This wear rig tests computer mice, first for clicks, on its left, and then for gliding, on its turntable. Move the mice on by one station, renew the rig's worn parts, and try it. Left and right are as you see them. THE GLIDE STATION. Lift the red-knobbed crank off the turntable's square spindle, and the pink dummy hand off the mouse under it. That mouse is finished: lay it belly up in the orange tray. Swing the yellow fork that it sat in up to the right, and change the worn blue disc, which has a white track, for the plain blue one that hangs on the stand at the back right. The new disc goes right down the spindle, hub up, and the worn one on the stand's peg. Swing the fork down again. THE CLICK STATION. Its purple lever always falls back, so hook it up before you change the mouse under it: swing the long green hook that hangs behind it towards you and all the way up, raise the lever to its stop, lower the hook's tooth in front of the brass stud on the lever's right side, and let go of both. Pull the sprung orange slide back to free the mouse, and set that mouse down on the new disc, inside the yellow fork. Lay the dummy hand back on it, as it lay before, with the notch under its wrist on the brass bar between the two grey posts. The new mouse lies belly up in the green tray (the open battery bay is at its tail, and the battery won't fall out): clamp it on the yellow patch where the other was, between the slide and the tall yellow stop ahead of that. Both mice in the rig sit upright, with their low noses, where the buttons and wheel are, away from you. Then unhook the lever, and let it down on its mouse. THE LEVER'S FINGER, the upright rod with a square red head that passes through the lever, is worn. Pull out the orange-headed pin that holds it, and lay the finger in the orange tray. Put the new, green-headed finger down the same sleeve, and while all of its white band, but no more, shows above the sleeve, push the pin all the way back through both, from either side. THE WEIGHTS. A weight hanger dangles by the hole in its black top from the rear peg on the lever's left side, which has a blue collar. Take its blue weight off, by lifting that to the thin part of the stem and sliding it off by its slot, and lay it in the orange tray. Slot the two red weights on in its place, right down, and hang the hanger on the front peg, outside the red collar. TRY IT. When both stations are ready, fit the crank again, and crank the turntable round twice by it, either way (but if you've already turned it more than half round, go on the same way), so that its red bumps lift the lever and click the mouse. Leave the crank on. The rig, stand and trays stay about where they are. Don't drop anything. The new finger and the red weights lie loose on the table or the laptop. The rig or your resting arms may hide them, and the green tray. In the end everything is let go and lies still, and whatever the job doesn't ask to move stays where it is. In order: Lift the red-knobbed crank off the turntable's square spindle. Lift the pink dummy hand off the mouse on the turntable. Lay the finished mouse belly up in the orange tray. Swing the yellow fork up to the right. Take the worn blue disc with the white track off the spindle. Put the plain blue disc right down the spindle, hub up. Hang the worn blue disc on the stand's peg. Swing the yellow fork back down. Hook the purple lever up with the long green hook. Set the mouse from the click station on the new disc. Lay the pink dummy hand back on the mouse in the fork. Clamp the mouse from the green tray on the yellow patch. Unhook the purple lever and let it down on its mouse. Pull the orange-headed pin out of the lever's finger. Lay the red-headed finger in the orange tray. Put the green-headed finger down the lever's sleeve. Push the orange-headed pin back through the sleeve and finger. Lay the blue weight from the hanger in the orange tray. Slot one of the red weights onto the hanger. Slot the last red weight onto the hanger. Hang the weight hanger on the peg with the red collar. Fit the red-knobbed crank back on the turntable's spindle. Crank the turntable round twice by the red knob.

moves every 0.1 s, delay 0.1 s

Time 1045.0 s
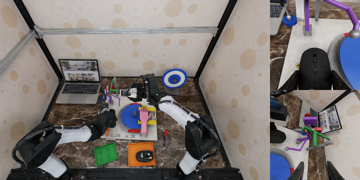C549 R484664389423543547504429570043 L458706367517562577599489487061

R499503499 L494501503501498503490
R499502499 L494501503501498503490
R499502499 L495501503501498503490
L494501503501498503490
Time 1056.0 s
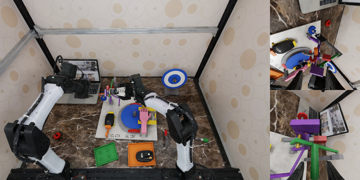C549 R468674399423543547503429570042 L438663383541577549506444583046

L526528509495500493500
L525523508497500494500
L522521508497500495500
L516515503497500496500
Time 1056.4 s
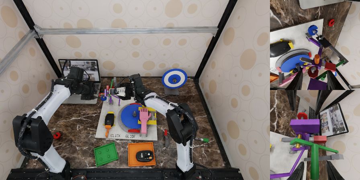C549 R468674399423543547504429570042 L443671387543576548503446584046

L511510499496500496500
L507505495496500497500
L507504493495500497500
L506505492495500497500
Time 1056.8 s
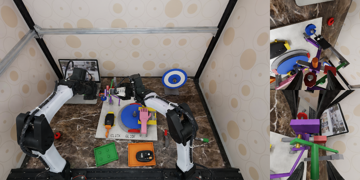C549 R468674399423543547504429570042 L445673389544575549502444583046

L506505492495500497500
L506505491495501497500
L506505491494501497500
L506505491494501497500
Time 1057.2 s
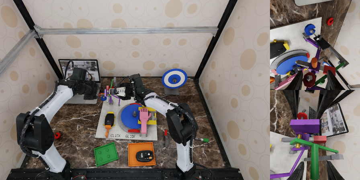C549 R468674400423543547504429570042 L445673390544575549502444583046

L506506491494501498500
L506505491494501498500
L506505491494501498500
L506505491494500497500
L506505491494500497500
L506505491494501497500
L506505491494501497500
L506505491494501498500
L506505491494501498500
L506505491494501498500
L506505491494501497500
L506505491494501497500
L506505491494501497500
L506505491494501498500
L506505491494501498500
L505505491495500498500
L505503491495500498500
L505503492495500498500
L505503492495501498500
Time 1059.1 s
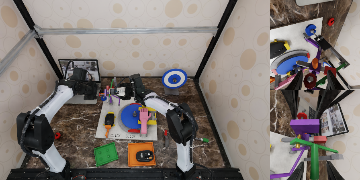C549 R468674400423543547504429570042 L445674390544575549502445583046

L505503492496501498500
L505503492496501498500
L507505488494501497500
L508506486492501497500
L509506484491502496500
L509506484492502496500
L508505486493502497500
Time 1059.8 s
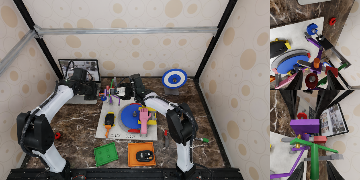C549 R468674400423543547504429570042 L446674389544576548501446584046

L506503490495501498500
L504503493496501498500
L502501496498500499500
L501501496
L502501496
L503501496
L503501495
L503501495
L503501495
L504501495
L504501495
L503501496
L502501496
L502501496
L502501496
L502501496
L502502496
L501501496
L501501496
L501501496
L502501496
L502502496
L501501496
L501501497
L501501497
L501501497
L502501497
L502501497
L501501497
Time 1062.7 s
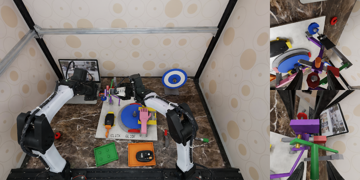C549 R468674400423543547504429570042 L446674388545576547501447585046

L501501497
R499500500500500500495 L502501497499501499495
R499500500500500500495 L502501497499501499495
R500500500500500500495 L501501497499501499495
R500500500500500500495 L501501498499501499495
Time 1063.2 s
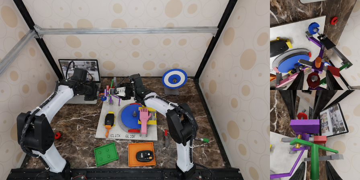C549 R468674400423543547504429570038 L446674388545576547501447585041

R500500500500500500495 L501501498499501499495
R499500500500500500495 L502501497499501500495
R500500500500500500495 L502501497499501500495
R500500500500500500495 L501501498499500500495
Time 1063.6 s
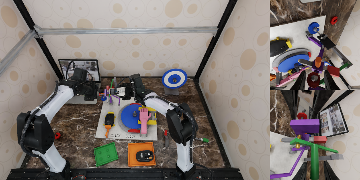C549 R468674400423543547504429570031 L446674388545576547501447585034

R500500500500500500495 L501501498499500500495
R500500500499500500495 L501501498499500500495
R500500500500500500495 L501501498499500500495
R500500500500500500495 L501501498499500500495
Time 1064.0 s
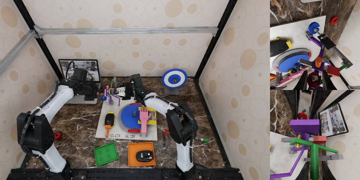C549 R468674400423543547504429570024 L446674388545576546501448585027

R500501500499500500495 L501500499499500500495
R500501500499500500495 L501500499500500500495
R500501500499500500495 L501500499500500500495
R500501500499501500495 L501500499500500500495
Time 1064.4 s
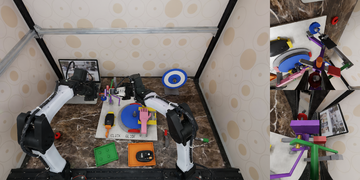C549 R468674399422542547503429570017 L446674388545577546501448585024

R500501500500501500495 L501500499500500500509
R500501501500501499495
R501501501500501499495
R501501501500501500495
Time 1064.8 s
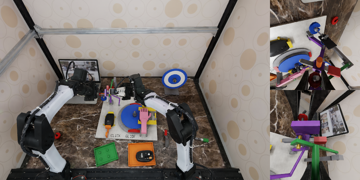C549 R468674399422542546503429571013 L446674388545577546501448585024

R501501501500501499509 L501498504
L501496508
L501493512
L502491516
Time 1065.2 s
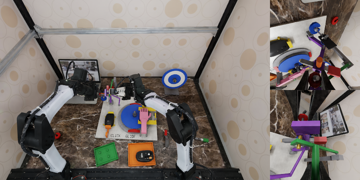C549 R468674399422543546503429571014 L446674388545577546501449586024

L502489519
L502488521502500499500
L502489518503500498500
R501502501 L502490516504500498500
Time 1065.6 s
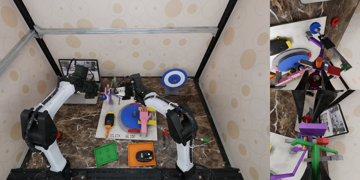C549 R468674399422543546503429571014 L446673390544579543501452588024

R500493502500501500500 L502490514505500498500
R500485503 L502490514505500498500
R499476505500500501500 L502490514505501498500
R499469506 L502491513505501498500
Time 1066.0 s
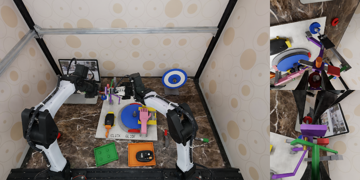C549 R468673399423544546503431572014 L446673391544579542501452588024

R500464509502500503500 L502491512505501498500
R500460512503500504500 L502491511505501498500
R500464512504500504500 L502491511505501498500
R498470509506499505500 L502491511505501498500
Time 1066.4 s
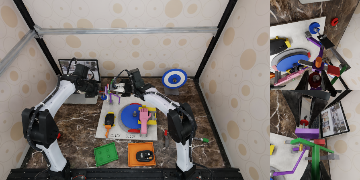C549 R468669400424549544502435576014 L446673391544579543501452588024

R497476507507498505500 L501495501507501498500
R498478506507498505500 L501499491510501498500
R498479506507498505500 L501504480513501498500
R497479506507498505500 L500508472513501498500
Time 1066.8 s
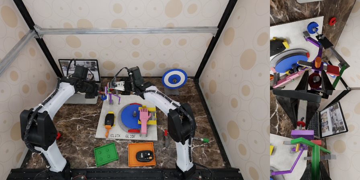C549 R468667401425549544503435576015 L446674390545576547500447585024

R497480505507498505500 L500510472514501499500
R497480505507498505500 L500510475516500499500
R497480505507498505500 L500511478518499499500
R497480506507498505500 L499511481519499499500
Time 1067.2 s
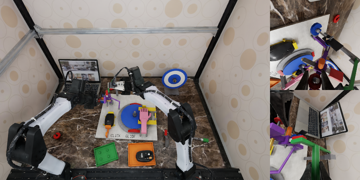C549 R468667401425549544503435576015 L446680378546570554501438579024

R497494501506498504500 L499510486520499498500
R497508495504497502500 L499506491522499498500
R497522493506498502500 L500501496524499498500
R499534493506499501500 L500496500525498498500
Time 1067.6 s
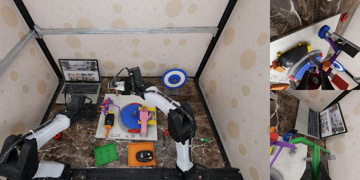C549 R468667401423547544503434575015 L446692367547565559502432573023

R500544497506500500500 L500491505523498497500
R501549501506501499500 L499488508520498497500
R501548509507501499500 L499488509518498498500
R502552516506502499500 L498493506515498499500
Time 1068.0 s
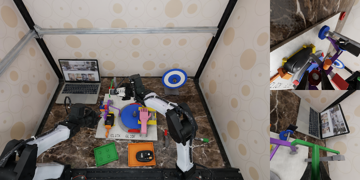C549 R468676399422542546503429570014 L446697364548556567501423564023

R502554525506502498500 L498497503513498500500
R503548532507502499500 L497502500510498500500
R504534536509502500500 L497502500507498500500
R504524538509501500500 L497501500504499501500
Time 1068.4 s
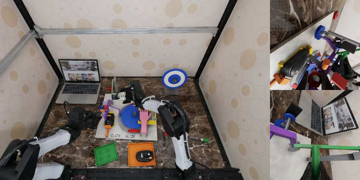C549 R468692406423541549502425566014 L446698365548548573499417555023

R503515537508500500500 L497502500
R502509537507500501500 L497502499
R503503533506500501500 L497502499501499501523
R502498529506500501500 L497502500501499501523
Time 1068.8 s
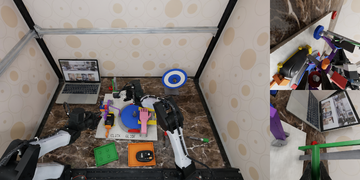C549 R468698418424538552502421561015 L446698365548547574499416554028

R502496518504499501500 L492495492501499501513
R501495509503499501500 L487486485
R501495503502499501528 L483481478
R501495504502500501528 L481479475500500502500
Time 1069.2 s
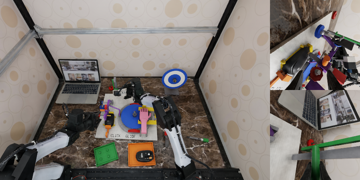C549 R468698423423537553502419559020 L445695362548546575498415553046

R508494496501500501516 L486492481498500503500
R514497488 L492505486496502504500
R518498483 L496510492496502503500
R516493486 L497507495497502503500
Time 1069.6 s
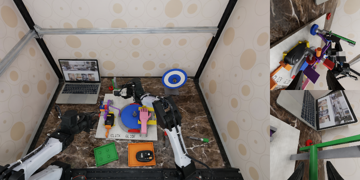C549 R469698422423536553503419558041 L442690358547545576497415552046

R514483490501499501500 L497504497
R512481490 L497503499
R513485488 L497500500
R513489488 L497500500
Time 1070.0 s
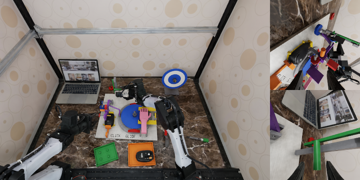C549 R472697420423536553503419559041 L441692357547547574498416555046

R512491489 L497499500
R512491489 L498499501
R512490488 L498499501
R510490490 L497498501
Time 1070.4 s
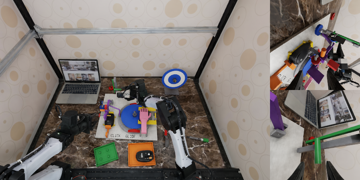C549 R474696417423536553503419559041 L441692357547548574498416555046

R508490492 L497498501
R507492494 L497498501
R507494494 L498498501
R507495494 L498498501
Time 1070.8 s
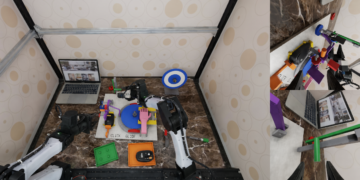C549 R475695417423536553503419559041 L441692357547548574498417555046

R506494495 L498498501
R506494495 L498498501
R505494496 L498498501
R504496496 L499498501
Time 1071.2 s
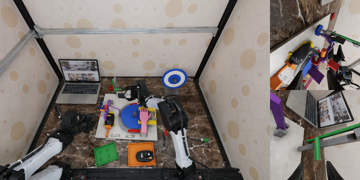C549 R476695416423536553503419559041 L441692357547548574499416555046

R504496496 L499498501
R504497496 L499498501
R504496496 L499498501
R504496497 L499498501
R504496497 L499498500
R504496497 L499498500
R504496497 L499498501
R504496497 L499498501
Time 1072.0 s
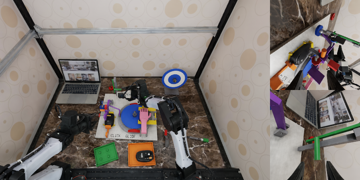C549 R476695416423536553503419559041 L441692357547548574500416555046

R504496497 L500497501
R503496497 L500497501
R502497498 L500497501
L500497501
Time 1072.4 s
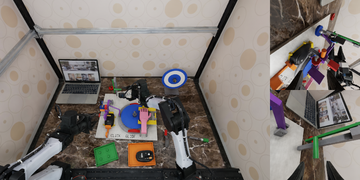C549 R476693416423535553503419558041 L441692357547548574500416555046

R500503499 L500497501
R500503499 L500497501
R500503499 L500497501
R500503499 L500497501
R500503499 L500497501
R499500487491497504500 L499484503507507504495
R497496475485494509500 L498470505514514507495
R496491464477492514500 L498458507521522511495
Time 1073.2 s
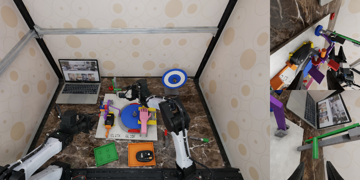C549 R476693414422535551503420560041 L440691357548547574503415553043

R495487459473491517500 L501455506525528514495
R494487457472491517500 L503467504526533517495
R494490457471491517500 L505478502527536519495
R494493457470491517500 L506491501527538520495
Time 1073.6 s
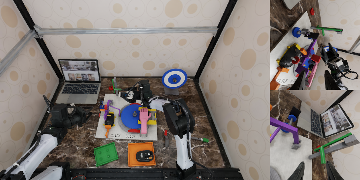C549 R475688402413532538509435575041 L437678361559536572523407528036

R493492458470491517500 L507496501528539519495
R492491456470490519500 L507497501530539519500
R492489455470490520500 L507497501531540518500
R492494456471490520500 L506499501532540518500
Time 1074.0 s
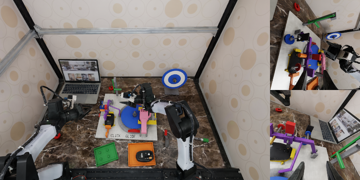C549 R474687389406526523511460591041 L435678364574534558545411495030

R492498459472490519500 L505501500532539517500
R483500468478491516500 L504506498532539517500
R474502476483493513500 L504509496531538516500
R463506488489495508500 L503511495529538516500
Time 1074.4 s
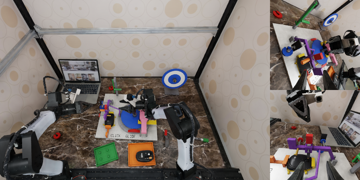C549 R472686377401513511509484598041 L433678369585535539551428453030

R458513495491498504500 L502513493528538515500
R469512501494500501500 L502513492527538515500
R482507507496502501500 L501514490526537514500
R493507509497504500500 L501514489525536514500
